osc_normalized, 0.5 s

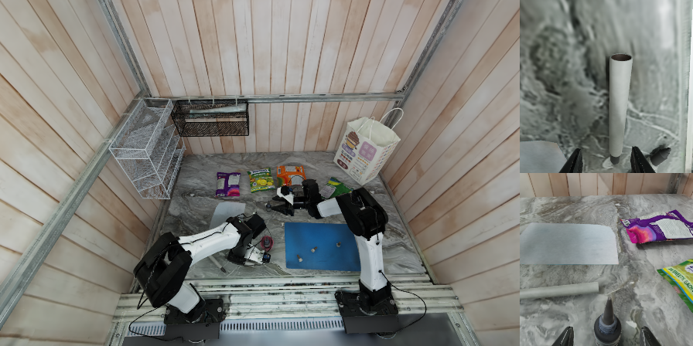R 403 -7 65, 18 94 -30, 98 -18 2, 49. L 178 148 48, 5 10 -99, -95 30 -1, 37. Camera -117 61 905, 64 -1 -76, -3 -100 -2

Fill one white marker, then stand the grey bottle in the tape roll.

[0.009, 0.084, -0.052, -0.004, -0.007, -0.003, -0.06, -0.016, 0.018, -0.092, 0.003, 0.003, 0.000, 0.24]
